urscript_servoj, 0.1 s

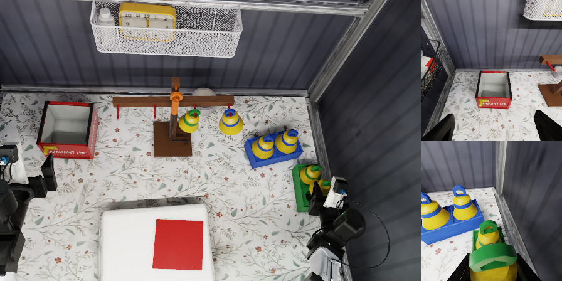R joints -44 78 29 26 -32 -12, 335 -493 154, 93 -15 -33, -16 -99 0, 46. L joints -1 60 63 -24 -1 1, 357 305 337, 93 0 -36, 0 -100 0, 92. Camera 2 -2 1205, 42 -13 -90, -6 -99 12
servoj([-0.7659, 1.3643, 0.5121, 0.4593, -0.5618, -0.2154]) # right
rq_move(127) # right
servoj([-0.0108, 1.0442, 1.1022, -0.4209, -0.0208, 0.0244]) # left
rq_move(0) # left

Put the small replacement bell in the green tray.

servoj([-0.7820, 1.4434, 0.4720, 0.5619, -0.5850, -0.2256]) # right
rq_move(255) # right
